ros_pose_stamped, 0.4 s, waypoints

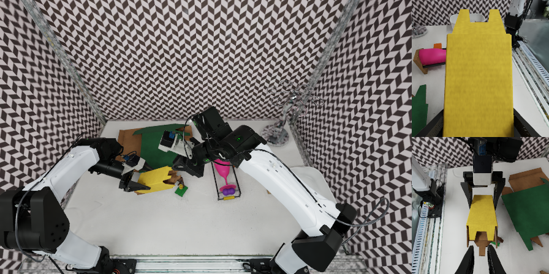R 244 41 316, 6 76 -64, 99 -10 -3, 17. L 256 152 199, -13 -90 -42, -99 13 3, 64. Camera -42 -53 797, 64 0 -77, 0 -100 -1
right_pose: {position: {x: 0.2435, y: 0.0407, z: 0.3157}, orientation: {x: -0.676, y: -0.604, z: -0.303, w: 0.293}}
right_gripper: {position: 0.0174}
left_pose: {position: {x: 0.2555, y: 0.1521, z: 0.1989}, orientation: {x: 0.562, y: -0.628, z: 0.345, w: 0.413}}
left_gripper: {position: 0.0642}

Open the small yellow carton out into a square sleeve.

right_pose: {position: {x: 0.2494, y: 0.0419, z: 0.3285}, orientation: {x: -0.672, y: -0.597, z: -0.328, w: 0.290}}
right_gripper: {position: 0.0173}
left_pose: {position: {x: 0.2621, y: 0.1476, z: 0.2139}, orientation: {x: 0.548, y: -0.613, z: 0.378, w: 0.426}}
left_gripper: {position: 0.0581}
